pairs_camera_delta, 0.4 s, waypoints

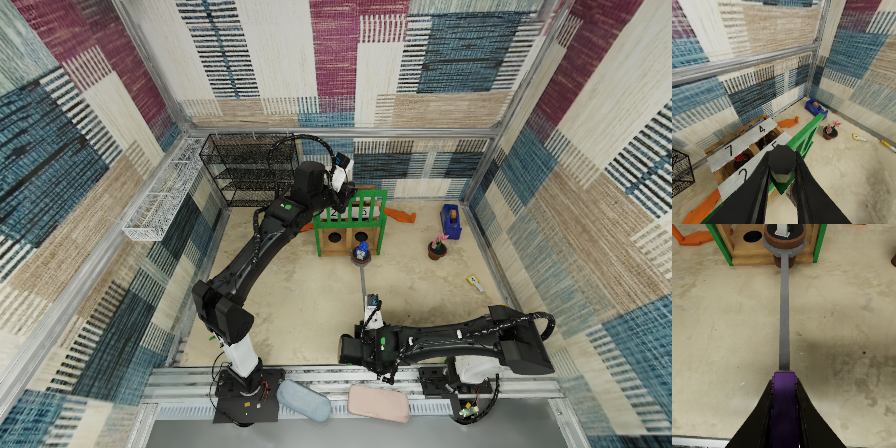R 98 302 781, -4 -7 100, 100 0 4, 21. L 42 -103 751, 66 -30 69, 72 52 -46, 22. Camera 897, -2 -64 -77

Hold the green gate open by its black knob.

R: position x=-56 y=+8 z=+14 rotation rx=+0.3 ry=+3.7 rz=-2.7 grip=-21 | L: rotation rx=+0.1 ry=+0.1 rz=+0.0 grip=-22
